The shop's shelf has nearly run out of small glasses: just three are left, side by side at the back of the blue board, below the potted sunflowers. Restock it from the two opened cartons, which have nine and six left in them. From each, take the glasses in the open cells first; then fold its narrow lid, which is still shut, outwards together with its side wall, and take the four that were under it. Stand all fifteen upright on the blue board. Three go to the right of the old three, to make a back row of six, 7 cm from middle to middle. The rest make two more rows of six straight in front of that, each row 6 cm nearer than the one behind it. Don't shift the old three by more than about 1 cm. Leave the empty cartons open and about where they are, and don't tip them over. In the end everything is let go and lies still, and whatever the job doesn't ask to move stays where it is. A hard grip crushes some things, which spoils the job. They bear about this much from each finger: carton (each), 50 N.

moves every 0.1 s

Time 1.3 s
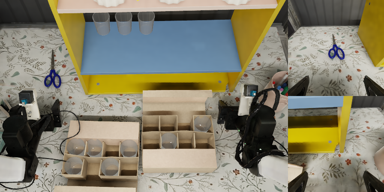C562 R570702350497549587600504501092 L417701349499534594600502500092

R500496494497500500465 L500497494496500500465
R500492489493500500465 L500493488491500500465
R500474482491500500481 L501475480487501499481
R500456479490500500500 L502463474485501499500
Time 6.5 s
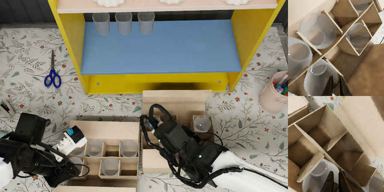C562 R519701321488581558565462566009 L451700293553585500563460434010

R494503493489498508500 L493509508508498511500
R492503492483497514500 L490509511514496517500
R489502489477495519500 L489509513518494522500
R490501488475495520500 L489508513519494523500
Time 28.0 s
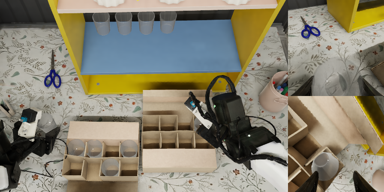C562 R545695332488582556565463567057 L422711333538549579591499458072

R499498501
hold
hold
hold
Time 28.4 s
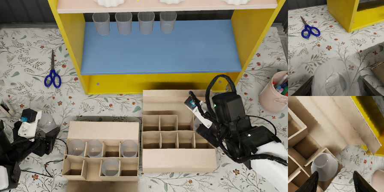C562 R545694332488581557565463567057 L422711333538549579591499458072

R500502503501501500460 L499500500500500500466
R500505506502501501460 L499500500500500500466
R500508508502501501470 L500500500500500500481
R500512507501501500491 L500500500499500500495
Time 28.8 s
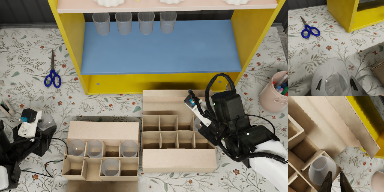C562 R545695334488580558565462566011 L422711333538549579591499458045

R502514505 L501496495495499499495
R502516502 L502491491491499498495
R504516500 L498474489488491498505
R504515498 L494461491486484498500
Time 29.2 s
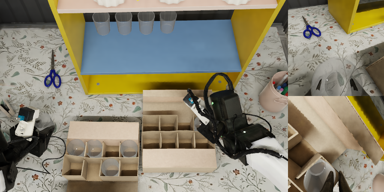C562 R545697336488580559566462565009 L421705332535551578592497461045

R504514496 L492445495488481499500
R503513494498500499500 L492440496489480500500
R503512493 L493438499490477500500
R503512492 L495437501492474501500
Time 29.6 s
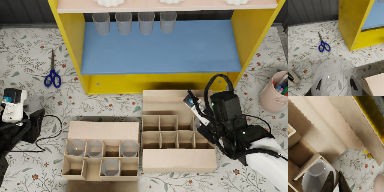C562 R545699336488580559566462565009 L422679334522551583597498476045

R502512491 L510442514498468501500
R502512491 L522446526504463501500
R499512488493499504500 L543465532506466500500
R496512486488498508500 L551478536506469499500
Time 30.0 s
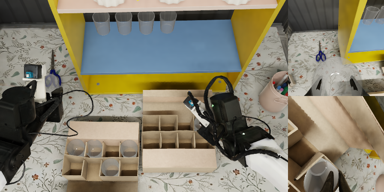C562 R545700335486581557566464566009 L440666342506551586600500493045

R494511484482497514500 L552487533505472499500
R494509484477498517500 L553487532506475499500
R494508484475498519500 L545484525506483499500
R494507484475498519500 L538486519504490499500
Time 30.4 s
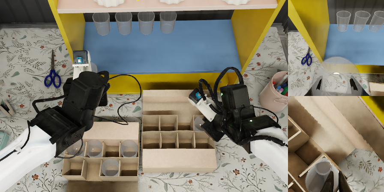C562 R545700336473586544569485571009 L462666351495551586600500505045

R498505490482500514500 L516488510503493500500
R502503496488501508500 L503490506503494501500
R501504495492501504500 L495492502502495501500
R501504495495501502500 L495492501502495502500
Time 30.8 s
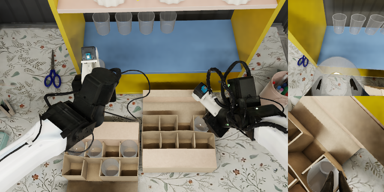C562 R545700336466587536570498571009 L466665353494551586600500507045

R501504495496501501500 L496493501502496502500
R501504495497501501500 L496492502503496501500
R501504495497501501500 L498493502502497501500
R501504495497501501500 L499495501
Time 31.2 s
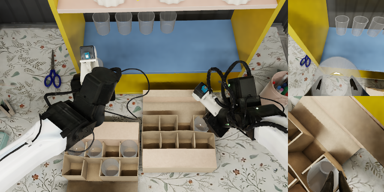C562 R545700336466587536570498571009 L465664353491549586599500510045

R501504495497501500500 L500497501
R501504495497500500500
R500504495
R500503496
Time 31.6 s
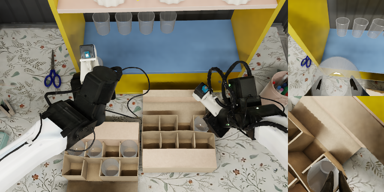C562 R545700335465587535571500571009 L465663353490549587599501511045

R500503497
R501503497
R501503497
R501502497
R501502497
R501502497
R501502497
R501502497
R501502498
R501502498
R501502499
R501502499
R501501499
hold
R501501502500500500495 L502501511500501500500
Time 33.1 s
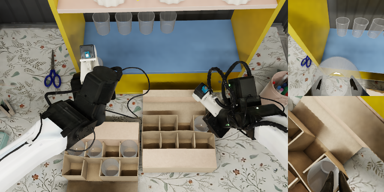C562 R545701335465587534570500571007 L465663353490549587599501511045

R502501504500500500495 L504502522501502499500
R502500504500500500495 L504503538501503499500
R501501502 L502500549502503499500
R501501502 L500498555503502499500
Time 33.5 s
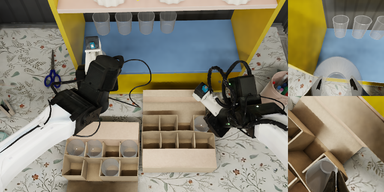C562 R545701335465588533570501571004 L465668364490551585599502511045

R501501502501501500504 L501498556503503499500
R501501502 L502499554503503499500
R501501502 L501501553503503499500
R501501502 L500502545503502499500
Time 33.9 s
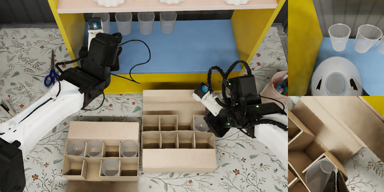C562 R545701335465588533570501571004 L465671380490552585599502511045

R501500502 L499503538504502499500
R500496504 L498504528504501499500
R498492505 L498503524504501498500
R498484504500500499500 L498503516504501499500
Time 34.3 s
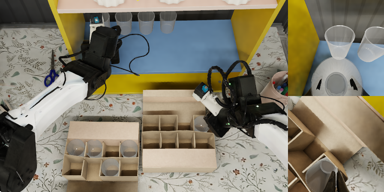C562 R545701335465588533570502571004 L465675388490552585599502511045

R499475504 L499502511504501499500
R499464503 L499500507503501499500
R498455503 L499501505
R497446503504500502500 L498501504
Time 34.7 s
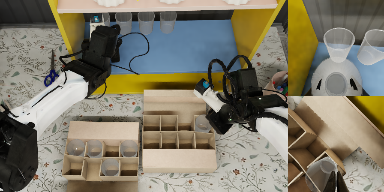C562 R546696335467590528571504570004 L465675389491550586599501510045

R497439503505500502500 L498501504
R506433499504503502500 L498501504
R516431493501507501500 L498501504
R542446499504517501500 L498502503
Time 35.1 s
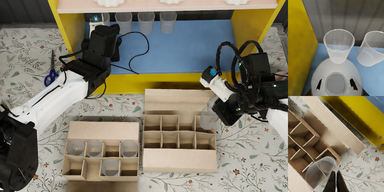C562 R550681335469590529574504567004 L465675390491549586599500510045

R562459508509525501500 L498502502
R565488514512526501500 L499503500
R555508519514522500500 L500503499
R529528520514512500500 L500502499
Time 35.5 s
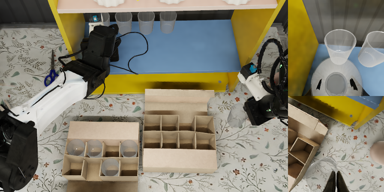C562 R571684335479591537590503544004 L464675390491549587600500510045

R511533524516504500500
R501527523516500500500
R498521521514499500500
R497512518511499500500
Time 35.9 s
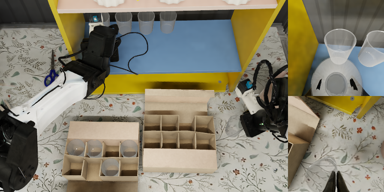C562 R572700333480591537591503542004 L464675390491549587600500510045

R496507514508499501500
R496497514508499501500
R496496510506499501500
R496496508505499501500
